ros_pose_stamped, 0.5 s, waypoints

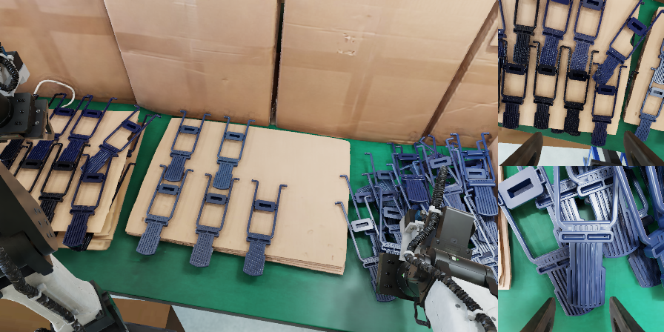R 185 -255 46, 37 1 -93, -3 -100 -3, 51. L 261 422 230, 32 7 -94, 23 -97 1, 76. Camera -111 -32 728, 59 10 -80, 16 -99 0
right_pose: {position: {x: 0.1853, y: -0.2548, z: 0.0463}, orientation: {x: -0.982, y: 0.020, z: -0.188, w: 0.011}}
right_gripper: {position: 0.0507}
left_pose: {position: {x: 0.2611, y: 0.4216, z: 0.2298}, orientation: {x: -0.979, y: -0.114, z: -0.167, w: 0.015}}
left_gripper: {position: 0.0763}

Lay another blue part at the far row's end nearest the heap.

right_pose: {position: {x: 0.1957, y: -0.2565, z: 0.0497}, orientation: {x: -0.978, y: 0.017, z: -0.207, w: 0.007}}
right_gripper: {position: 0.0510}
left_pose: {position: {x: 0.2616, y: 0.4217, z: 0.2288}, orientation: {x: -0.980, y: -0.112, z: -0.162, w: 0.017}}
left_gripper: {position: 0.0764}
